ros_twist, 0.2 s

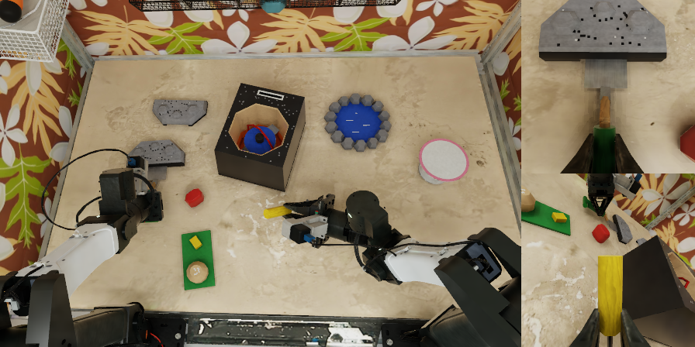R 254 -14 93, 36 88 -32, 78 -10 62, 19. L 304 320 27, 56 3 -83, 5 -100 0, 20. Camera 3 0 866, 40 6 -91, 3 -100 -5

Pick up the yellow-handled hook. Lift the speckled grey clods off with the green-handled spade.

right_twist: {linear: {x: 0.000, y: 0.000, z: 0.000}, angular: {x: 0.00, y: 0.00, z: 0.00}}
right_gripper: {position: 0.000}
left_twist: {linear: {x: 0.008, y: 0.002, z: -0.021}, angular: {x: -0.01, y: 0.10, z: 0.00}}
left_gripper: {position: 0.000}
